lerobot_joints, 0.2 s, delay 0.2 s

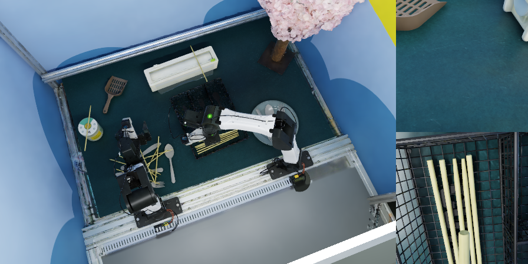R joints 56 112 97 -74 -1 -33, 210 9 115, 0 4 -100, 100 -2 0, 2. L joints 5 90 20 47 16 0, 380 291 72, 90 -20 -39, -17 -98 9, 93. Camera -124 168 1364, 28 -10 -95, -33 -94 0
{"right_j1.pos": 56.0, "right_j2.pos": 112.1, "right_j3.pos": 97.5, "right_j4.pos": -73.7, "right_j5.pos": -0.7, "right_j6.pos": -32.6, "right_grip.pos": 3, "left_j1.pos": 5.1, "left_j2.pos": 90.2, "left_j3.pos": 20.0, "left_j4.pos": 46.7, "left_j5.pos": 15.8, "left_j6.pos": 0.5, "left_grip.pos": 100}

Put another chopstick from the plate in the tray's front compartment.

{"right_j1.pos": 58.2, "right_j2.pos": 118.3, "right_j3.pos": 87.7, "right_j4.pos": -59.8, "right_j5.pos": 0.1, "right_j6.pos": -34.8, "right_grip.pos": 0, "left_j1.pos": 5.1, "left_j2.pos": 90.2, "left_j3.pos": 20.0, "left_j4.pos": 46.7, "left_j5.pos": 15.8, "left_j6.pos": 0.5, "left_grip.pos": 100}
